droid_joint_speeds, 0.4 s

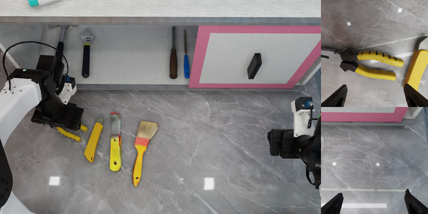R joints -14 57 38 -36 -8 -12, 262 -345 121, 57 0 -82, 0 -100 0, 92. L joints -4 102 73 -58 0 8, 319 282 63, -2 1 -100, -22 -98 0, 85. Camera -1 -9 879, 42 1 -91, 0 -100 -1

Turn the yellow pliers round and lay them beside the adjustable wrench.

[0.00, 0.00, 0.00, 0.00, 0.00, 0.00, 0.03, 0.01, 0.00, 0.00, 0.01, 0.01, -1.90, 0.10]
